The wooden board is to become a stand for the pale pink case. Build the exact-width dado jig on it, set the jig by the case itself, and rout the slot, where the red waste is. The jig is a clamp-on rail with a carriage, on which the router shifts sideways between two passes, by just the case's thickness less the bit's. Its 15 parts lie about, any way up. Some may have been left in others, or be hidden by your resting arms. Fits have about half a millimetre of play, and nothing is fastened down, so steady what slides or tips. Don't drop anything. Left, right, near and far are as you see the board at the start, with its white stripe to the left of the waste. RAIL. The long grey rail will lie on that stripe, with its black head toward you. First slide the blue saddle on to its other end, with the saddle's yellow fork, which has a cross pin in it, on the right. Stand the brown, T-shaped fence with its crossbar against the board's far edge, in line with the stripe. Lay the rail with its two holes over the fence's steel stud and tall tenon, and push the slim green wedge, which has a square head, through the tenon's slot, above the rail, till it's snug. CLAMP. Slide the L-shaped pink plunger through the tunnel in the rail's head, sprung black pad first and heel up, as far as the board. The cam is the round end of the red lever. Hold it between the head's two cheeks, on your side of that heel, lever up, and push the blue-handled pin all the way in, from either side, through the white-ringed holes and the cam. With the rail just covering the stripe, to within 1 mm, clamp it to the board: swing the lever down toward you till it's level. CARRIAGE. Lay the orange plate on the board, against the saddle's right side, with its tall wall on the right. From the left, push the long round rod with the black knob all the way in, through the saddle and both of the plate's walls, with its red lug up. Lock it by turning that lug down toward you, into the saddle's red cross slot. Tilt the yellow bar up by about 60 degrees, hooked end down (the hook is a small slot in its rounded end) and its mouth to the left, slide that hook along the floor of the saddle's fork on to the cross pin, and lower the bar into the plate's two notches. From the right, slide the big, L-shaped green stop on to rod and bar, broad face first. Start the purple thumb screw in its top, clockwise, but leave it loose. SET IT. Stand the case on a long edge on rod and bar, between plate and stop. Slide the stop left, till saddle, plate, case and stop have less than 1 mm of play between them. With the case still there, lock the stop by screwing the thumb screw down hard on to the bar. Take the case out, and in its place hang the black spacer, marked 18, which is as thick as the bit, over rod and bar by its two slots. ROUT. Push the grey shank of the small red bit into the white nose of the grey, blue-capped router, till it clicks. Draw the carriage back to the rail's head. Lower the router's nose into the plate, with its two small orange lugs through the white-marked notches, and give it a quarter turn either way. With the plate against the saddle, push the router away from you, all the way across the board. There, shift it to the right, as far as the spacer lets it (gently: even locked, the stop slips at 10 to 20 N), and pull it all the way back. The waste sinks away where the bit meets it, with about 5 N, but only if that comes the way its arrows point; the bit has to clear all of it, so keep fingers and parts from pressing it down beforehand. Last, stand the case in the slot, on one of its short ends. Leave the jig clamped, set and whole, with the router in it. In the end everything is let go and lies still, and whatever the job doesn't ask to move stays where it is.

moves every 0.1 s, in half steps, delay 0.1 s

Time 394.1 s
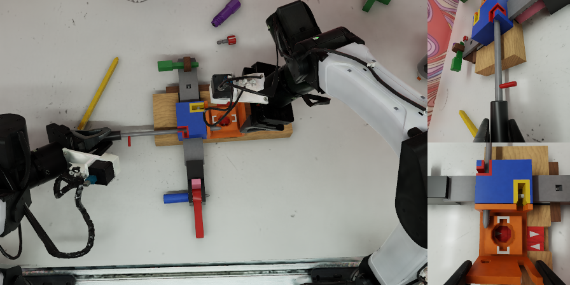C571 R517695330450587494490501600063 L460699321571546554508570429017

R497498505 L504500499
R497498503
R497500503
R497500503
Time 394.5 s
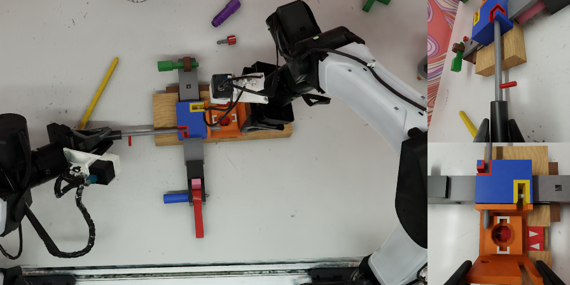C571 R517695330451587494490501599063 L461699321571546554508571430017

R497500503
R497500503
R497500503
R497500503
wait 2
R501500504 L500498500492500500490
R506502507500502500490 L498498500484498502490
R506502507 L498496499474498502490
R505502505 L497494497467498502490
R505502505 L497498495461498501490
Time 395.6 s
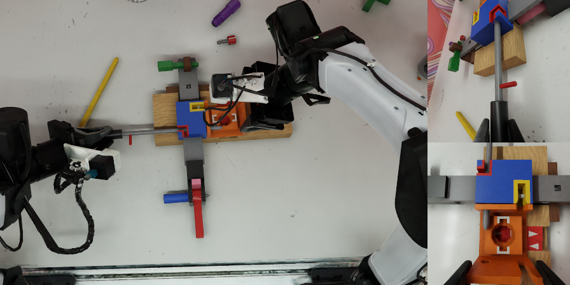C571 R517695330451587495490500599063 L461699322571550550507565425017

R505502503 L498500492458498498490
R504502501 L500502490450498496490
R506502499 L500504490445498495490
R504502499 L500504490435498493490
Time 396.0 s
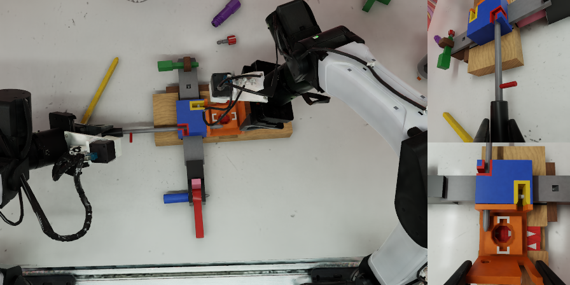C571 R517695331451587496490499599063 L461698323571559540507550414017

R503502495 L499504488428496493490
R503502495 L499504486422496492490
R503502495 L498502484420496493490
R503502495 L498500482418496493490
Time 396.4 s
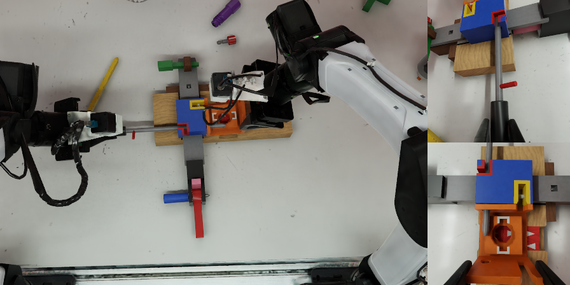C571 R517695331451587496490499600063 L463699324573566518507519402017

R501502494 L497498480419494495490
R501502494 L497498480419494495490
R501502494 L497496480419494495490
R501502494 L497496480417496496490
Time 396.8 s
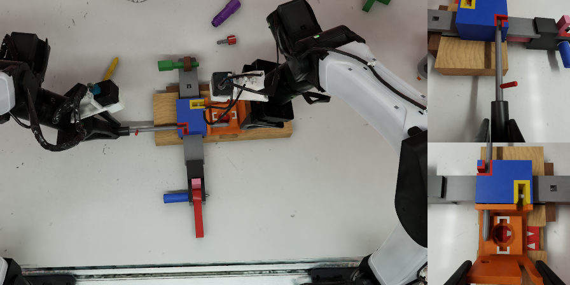C571 R517695331450587496490499600063 L464700324575565492507481402017

R501502494 L495494481417496498490
R501502494 L493492481417496498490
R501502494 L493492481419496497490
R502502493 L491492482440496500490
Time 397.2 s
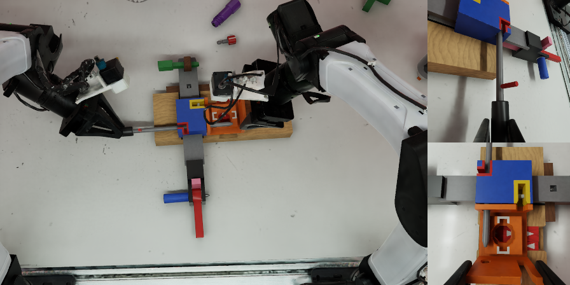C571 R517695332450587496490499600063 L466700324577557471506449414016

R502502493 L489492482461496501490
R503502495 L488492484480498503490
R501502496 L486492487484498504490
L488492486484498504490
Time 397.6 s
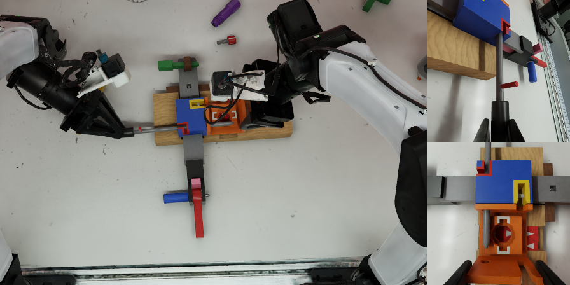C571 R517695332450587496490499600063 L466701323578549462505433426016

L488492486484498504490
L488492486484498504490
L489494488486498503490
L489494490490500502490
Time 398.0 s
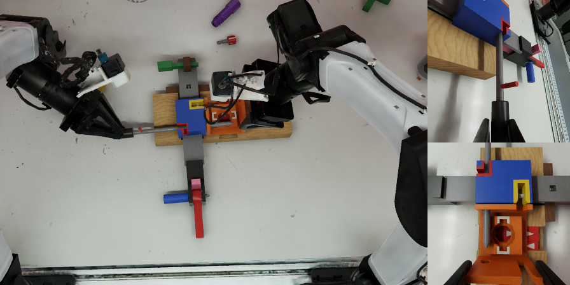C571 R517695331450586496490499600063 L466700322578548460506431428016

L492496494495500503490
L495496497
L498498499
hold
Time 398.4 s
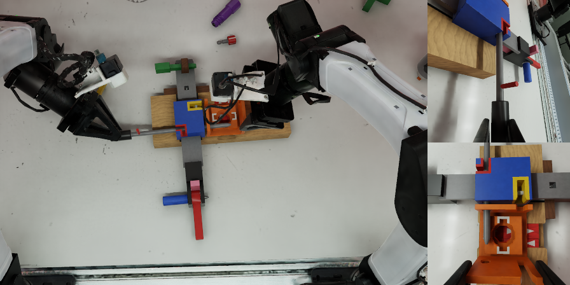C571 R517695331450586495490500600063 L465700322578547459507428431016

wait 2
R496500499 L508498500
R491498496500498502490 L518498500502502500490
R493498498 L527496502
R493498498 L536496504
R493498498 L547496507
R493498498 L556498509505500497490
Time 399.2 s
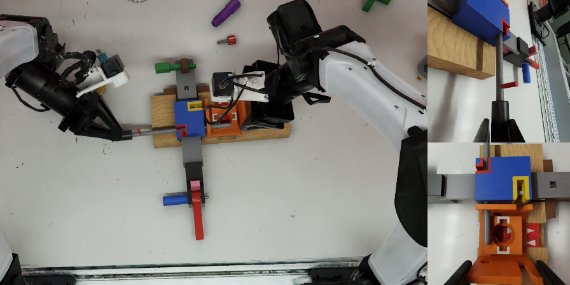C571 R518695331450586495490500600063 L465700321578547458508427432016

R492496502 L558498510509500496490
R491496504 L553498514509500496490
R491496506 L547498513511500495490
R492496508 L536500514512500497490
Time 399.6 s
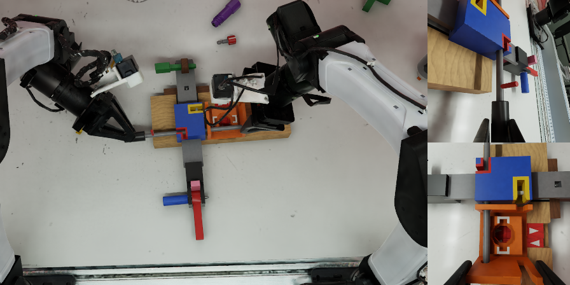C571 R518695330450587493490502599063 L471699321577546457508425434016

R492496508 L536500514513498495490
R494496508 L539500515513500495490
R494496508 L539500515513500495490
R495496505 L541500515513500495490
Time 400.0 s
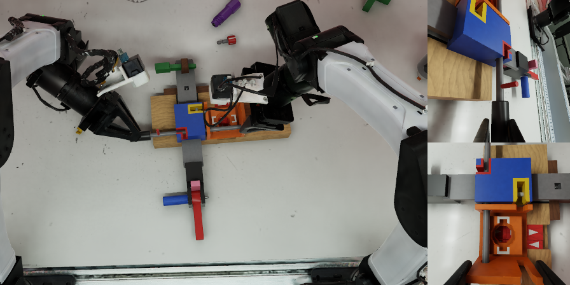C571 R517695330450587493489501599063 L474699321577546457508425434016

R497496505 L539500515513500495490
R497496505 L534500514513500495490
R497496505 L530500513511500495490
R497498505 L526500512511500495490
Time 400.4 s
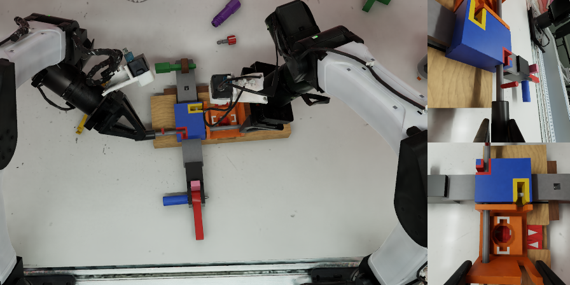C571 R517695330450587494489501599063 L476699321577546457508425434016

R497498505 L526500512513500495490
R497498503 L526500512513500495490
R497498503 L526500512513500495490
R497498503 L523500511511500495490
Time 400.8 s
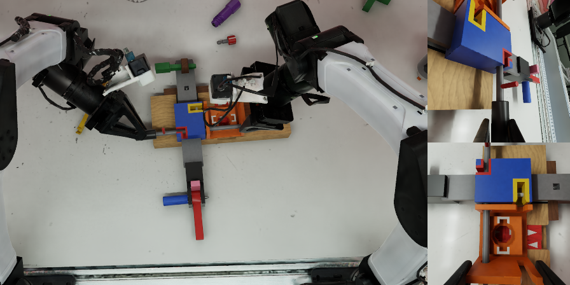C571 R517695330450587494489500599063 L476699322577547457508426433016

L516500508509500496490
L512500507507500494490
L510500506505500495490
L507500504
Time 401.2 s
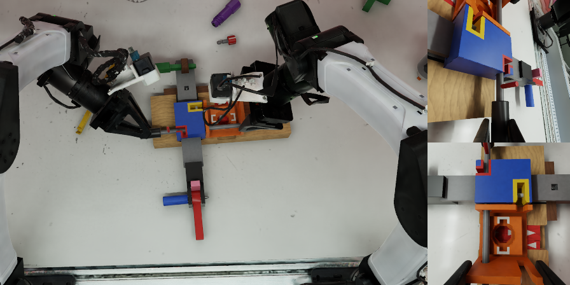C571 R517695331450586495489500599063 L478699323577548458508428431016

L505498503
L504498501
hold
hold
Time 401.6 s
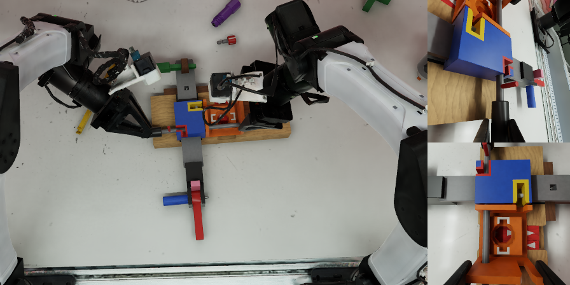C571 R517695331450586495490500599063 L479700323577548459507429430016

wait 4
R498498499 L508498500
R493496498500498502490 L513496501
R493496498 L519494503
R495496497 L526494504501498496490
R495496497 L530494505
R495496497 L534492504
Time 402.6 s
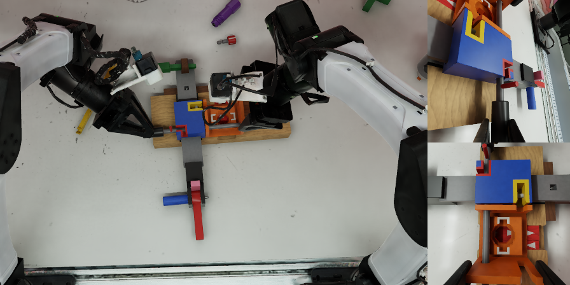C571 R517695331450586495490500599063 L480700323578548459507429430016

R495496497 L534492504
R495496497 L532492504
L524492504
L520492505
